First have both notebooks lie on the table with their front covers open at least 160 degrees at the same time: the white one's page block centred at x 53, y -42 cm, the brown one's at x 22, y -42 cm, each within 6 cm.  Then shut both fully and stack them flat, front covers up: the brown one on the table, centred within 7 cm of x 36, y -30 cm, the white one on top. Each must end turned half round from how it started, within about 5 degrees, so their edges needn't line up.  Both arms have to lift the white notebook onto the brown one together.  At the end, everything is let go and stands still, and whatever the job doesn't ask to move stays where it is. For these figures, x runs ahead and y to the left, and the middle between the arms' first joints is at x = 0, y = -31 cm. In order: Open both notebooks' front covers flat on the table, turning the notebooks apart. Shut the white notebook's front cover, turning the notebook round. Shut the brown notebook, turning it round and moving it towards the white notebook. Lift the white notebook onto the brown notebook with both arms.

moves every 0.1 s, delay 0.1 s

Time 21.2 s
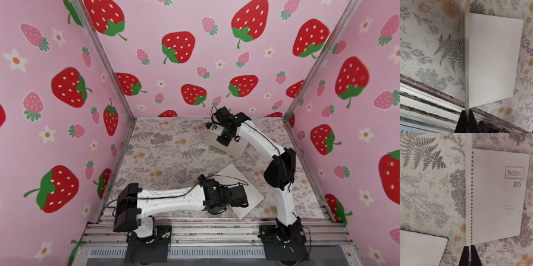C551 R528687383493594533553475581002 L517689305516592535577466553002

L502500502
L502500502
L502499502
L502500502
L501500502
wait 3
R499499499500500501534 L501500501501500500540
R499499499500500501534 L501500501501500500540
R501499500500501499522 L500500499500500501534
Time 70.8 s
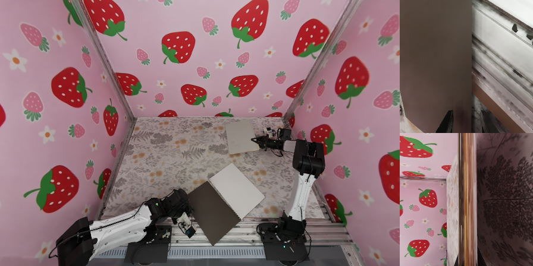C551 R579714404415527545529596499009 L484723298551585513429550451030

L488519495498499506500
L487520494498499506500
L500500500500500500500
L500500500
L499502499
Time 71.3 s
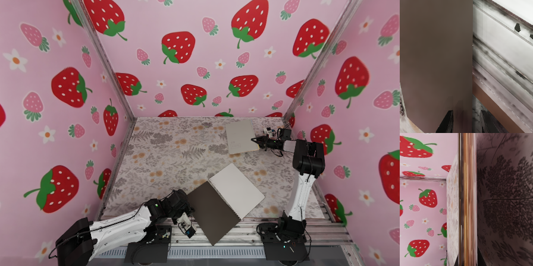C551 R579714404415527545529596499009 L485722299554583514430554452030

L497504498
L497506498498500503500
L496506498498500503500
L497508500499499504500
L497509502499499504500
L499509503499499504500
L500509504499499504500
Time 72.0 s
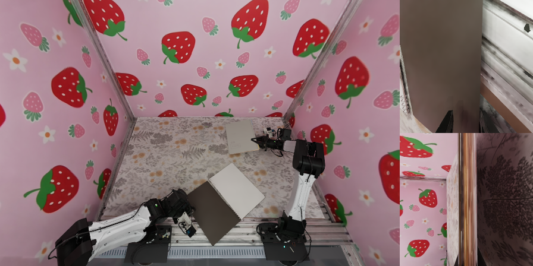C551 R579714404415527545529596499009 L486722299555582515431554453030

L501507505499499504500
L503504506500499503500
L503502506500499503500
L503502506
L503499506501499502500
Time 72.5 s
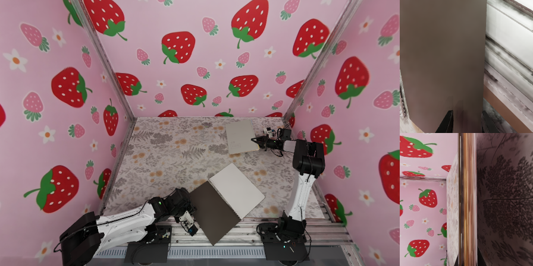C551 R579714404415527545529596499009 L488723300553584513430552452030

L503497507
L503495507502499500500
L503495506
L501496505
L501495505501499501500
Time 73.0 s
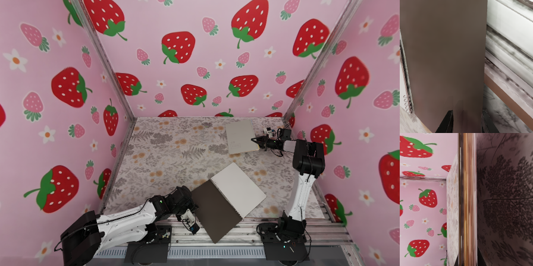C551 R579714404415527545529596499009 L490719302555582515431555453030

L501495505
L500496504501499502500
L500497504
L500497504501499502500
L500496505
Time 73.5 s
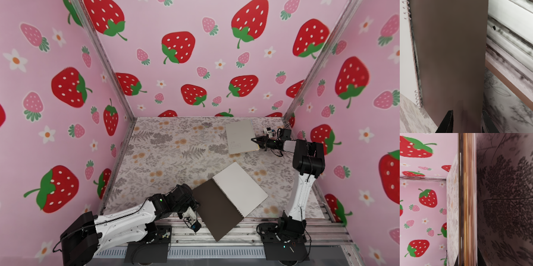C551 R579714404415527545529596499009 L492715304558580517433558454030

L501496505501498502500
L505491508
L507488510
L510486512500498503500
L511487512499499504500
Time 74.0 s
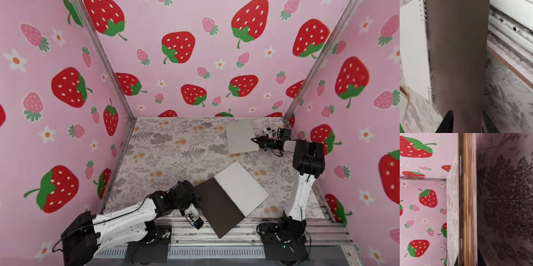C551 R579714404415527545529596499009 L497708307560577519435562456030

L510490511498499505500
L510492511498499506500
L510493512498499505500
L510494512498499506500
L512494511497499506500
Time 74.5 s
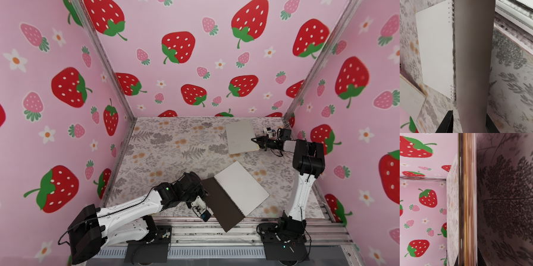C551 R579714404415527545529596499009 L504698312561576520436563456030

L513493511497498506500
L506500507497498506500
L499508502497498506500
L493516499496498507500
L493517498496498507500
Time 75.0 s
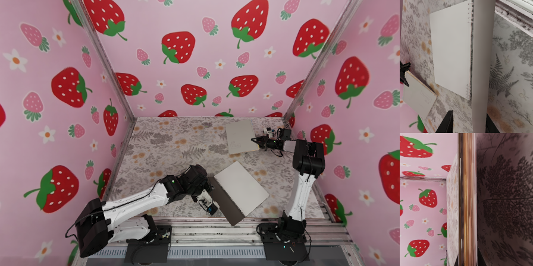C551 R579714404415527545529596499009 L509693315562576520436563457030

L494516499497498507500
L495515499497498506500
L495515499497498506500
L494515500497498506500
L494515500497498506500
L494515500497498506500
L495515499497498506500
L495515499497498506500
L495513499497498505500
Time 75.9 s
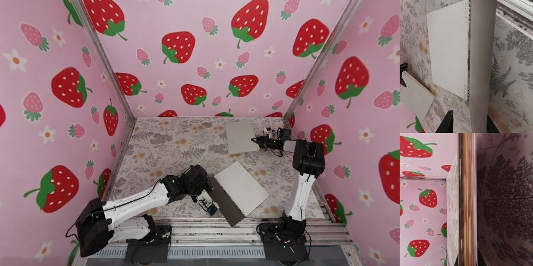C551 R579714404415527545529596499009 L509694315560577519435562456030

L495511500498498505500
L496511500498498504500
L496510500498499504500
L496510500498498504500
L496510499498499504500
L497510499498499504500
L496510500498499504500
L496510499498499504500
L497510499498499504500
L497510499498499504500
L497510499498499504500
L496510500498499504500
L497510500498499505470
L499510499497500505470
L500507499498500504489
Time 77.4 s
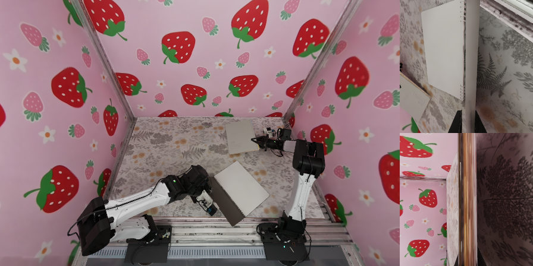C551 R579714404415527545529596499009 L509695315559579518433560456002

L498508499498500504500
L497508498498500504500
L497508498498499504500
L499504493496493507498
L502500487493486510498
L504497484491479512498
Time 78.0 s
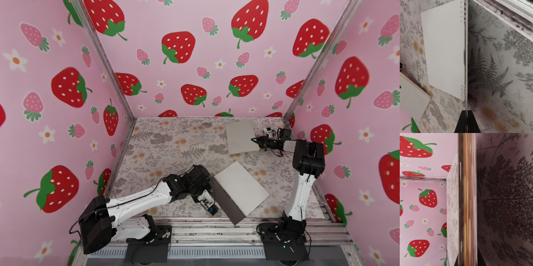C551 R579714404415527545529596499009 L510694313556581518433557452002

L504495485490475512498
L502495491490472512498
L502494495490470511498
L502494499490470511498
L503494499490470510498
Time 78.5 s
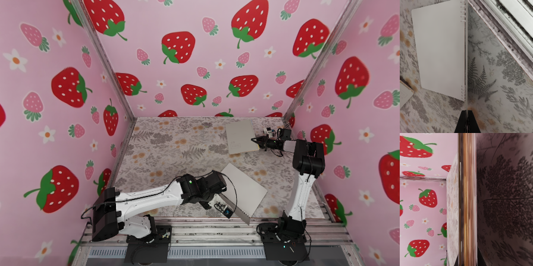C551 R579714404415527545529596499009 L515690307540590520441541430002

L503495501490470509498
L503496502490471509498
L502497504489471509498
L502497505488472508498
L501498507488473508498
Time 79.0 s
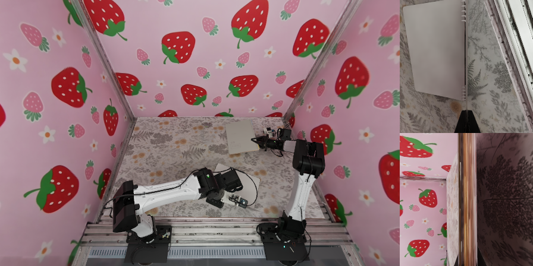C551 R579714404415527545529596499009 L521687308526595517464526410002

L499500507487474508498
L497502510486474507498
L495503512485473507498
L494503513485474506498
L494504513485474505498
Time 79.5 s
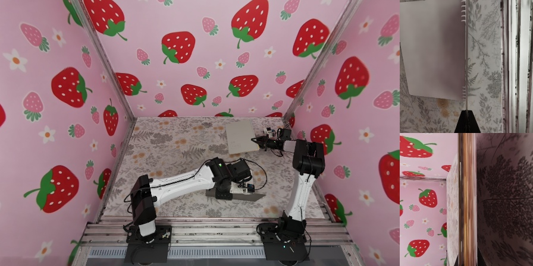C551 R579714404415527545529596499009 L525685312518598508492510401002

L492505512485474504498
L491506512484474504498
L490506512484475503498
L489506513484475502498
L487507513485475501498
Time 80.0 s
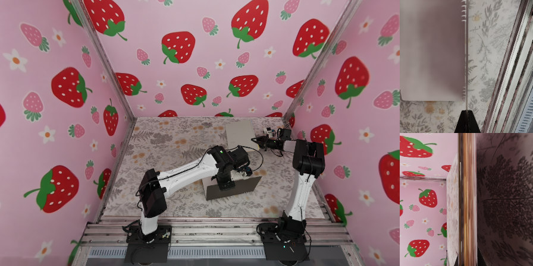C551 R579714404415527545529596499009 L524685319519598498522494403002

L487507513485475500498
L487507513485475499498
L486509512485475499498
L484511512485475498498
L483513511485476497498
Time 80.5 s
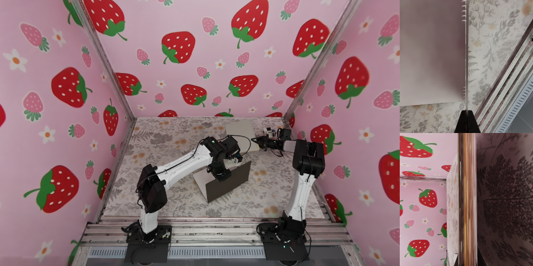C551 R579714404415527545529596499009 L521686326525596490549478416002

L481511510486476495498
L481507510487475494498
L479506510489474494498
L478506510489474493498
L478507509489474493498
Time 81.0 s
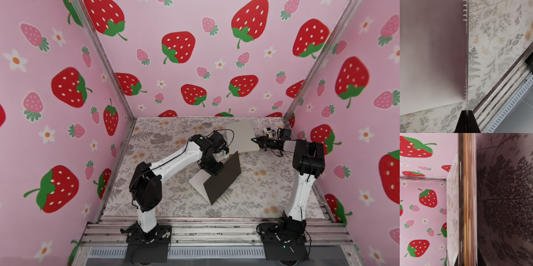C551 R579714404415527545529596499009 L515689333538591487568463437002

L478507509490474492498
L479508509490474491498
L480509509491475490498
L481509510491475490498
L483509511492474490498
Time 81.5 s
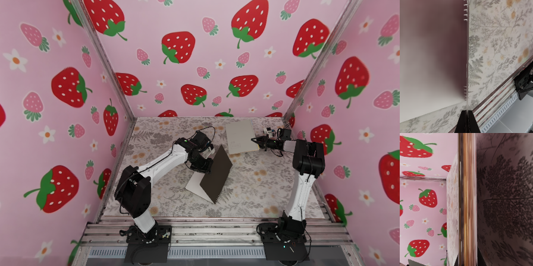C551 R579714404415527545529596499009 L507692337553585493578449463002

L485510513493474489498
L487511514494474489498
L494512519495474488498
L500512522495475489498
L502510519496480491498
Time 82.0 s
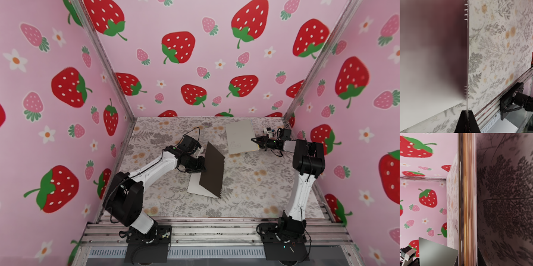C551 R579714404415527545529596499009 L504695343564576507576437488002

L502511518497481493498
L501512517497481494498
L500512516498482495498
L499511513498484496498
L498512510498485497498
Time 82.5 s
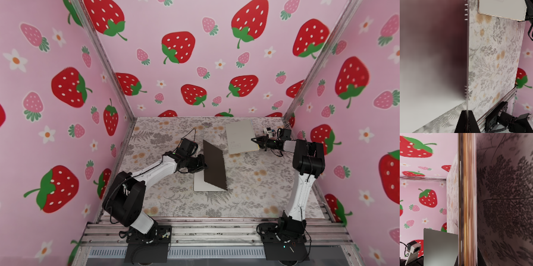C551 R579714404415527545529596499009 L506698348569570518571429502002

L499513508498486497498
L499514507499485497498
L498514507499485498498
L498513505498486499498
L496511504497489500498
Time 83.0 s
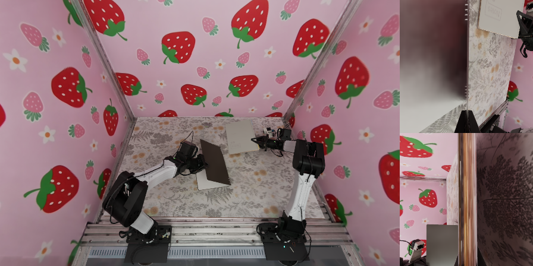C551 R579714404415527545529596499009 L507700351570566528566425510002

L494510502497492501498
L494510500497494501498
L494510499497495502498
L495510498497496502498
L494510498497496502498
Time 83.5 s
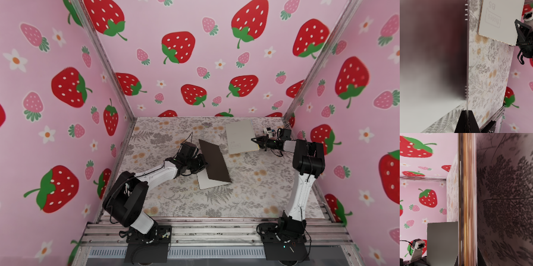C551 R579714404415527545529596499009 L507700352570565530565425513002

L494510498497497502498
L494510498497497502498
L495510497497497502498
L495510497498497502498
L495510497498497502498
L495510497497497502498
L495510497497497502498
L495510497497497502498
L495510497497497502498
L494510497497497502498
L494510497497497502498
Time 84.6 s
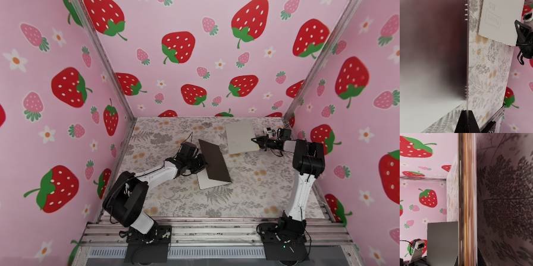C551 R579714404415527545529596499009 L507700352570565531564425513002

L495510497497497502498
L495510497497497502498
L495509497497497502498
L494510497497497503498
L495509497497497503498
